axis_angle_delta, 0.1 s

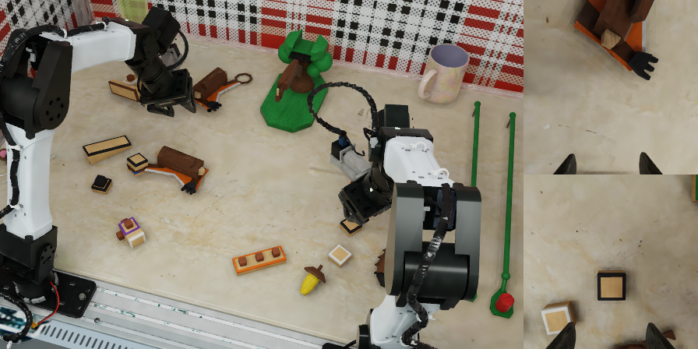R 272 -221 79, 19 22 -96, 77 -64 1, 53. L 436 190 70, 26 -27 -93, 18 -93 32, 50. Camera -397 -216 952, 62 17 -77, 27 -96 0

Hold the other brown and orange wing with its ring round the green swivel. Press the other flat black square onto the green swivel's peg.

right position: -0.2 -0.5 -0.6; rotation: -0.73 0.68 0.00 1.9; gripper: 5.3
left position: 6.5 1.3 2.1; rotation: 0.29 -0.73 -0.62 28.2; gripper: 5.0
